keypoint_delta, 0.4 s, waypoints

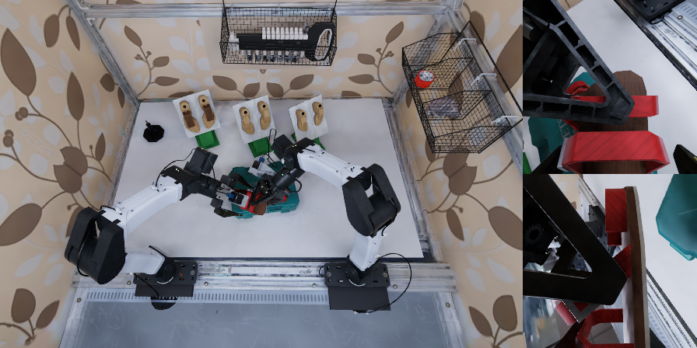R -31 782 309, -73 46 -52, 44 88 17, 41. L -74 794 324, 79 60 -11, -37 32 -87, 89. Camera 947, -2 88 47, 100 2 0

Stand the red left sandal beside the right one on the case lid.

R500500500518536507482464493 L501502502496506502497501510
